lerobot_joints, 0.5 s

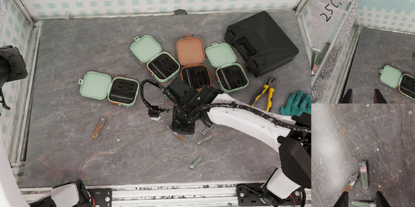R joints 49 101 71 -47 -8 -32, 228 -16 62, 4 25 -97, 99 -16 0, 35. L joints 13 76 107 -71 -4 4, 305 387 390, 73 24 -64, 24 -97 -9, 28. Camera -20 47 880, 37 1 -93, -3 -100 -2
{"right_j1.pos": 48.5, "right_j2.pos": 100.6, "right_j3.pos": 71.5, "right_j4.pos": -46.8, "right_j5.pos": -7.9, "right_j6.pos": -32.0, "right_grip.pos": 39, "left_j1.pos": 13.3, "left_j2.pos": 76.1, "left_j3.pos": 106.9, "left_j4.pos": -71.0, "left_j5.pos": -3.8, "left_j6.pos": 3.6, "left_grip.pos": 31}

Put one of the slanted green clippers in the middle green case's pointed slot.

{"right_j1.pos": 49.5, "right_j2.pos": 106.5, "right_j3.pos": 69.5, "right_j4.pos": -39.3, "right_j5.pos": -10.0, "right_j6.pos": -36.8, "right_grip.pos": 39, "left_j1.pos": 18.0, "left_j2.pos": 73.6, "left_j3.pos": 90.4, "left_j4.pos": -67.7, "left_j5.pos": 1.1, "left_j6.pos": 12.4, "left_grip.pos": 31}
